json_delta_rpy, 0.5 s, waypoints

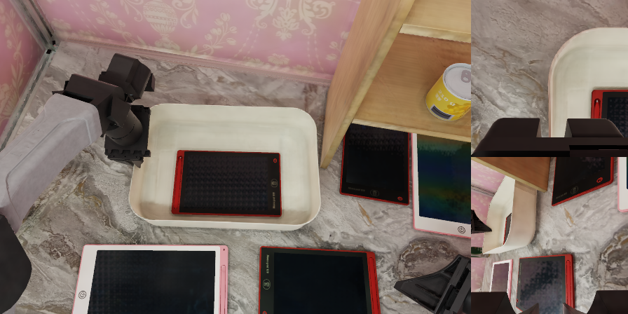R 301 -280 70, 46 74 -50, 12 -61 -79, 29. L 439 244 64, 23 4 -97, 16 -99 0, 3. Camera 165 -6 775, 42 8 -91, 19 -98 1

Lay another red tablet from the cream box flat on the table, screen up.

{"right": {"position": {"x": 12.4, "y": 9.2, "z": 12.6}, "rotation": {"roll": -4.9, "pitch": 3.1, "yaw": -3.8}, "grip": 0.40}, "left": {"position": {"x": 0.0, "y": 0.0, "z": -0.2}, "rotation": {"roll": 0.1, "pitch": 0.1, "yaw": 0.0}, "grip": 0.00}}
